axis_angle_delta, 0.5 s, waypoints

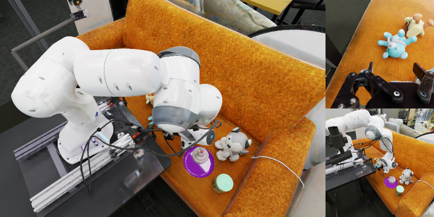R 351 -71 91, -10 74 -66, 96 25 14, 88. Camera 1 -451 1056, 35 43 -83, 78 -63 0

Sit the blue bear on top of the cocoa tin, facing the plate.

position: 0.8 3.6 -1.4; rotation: 0.10 0.02 -1.00 11.8; gripper: 8.8
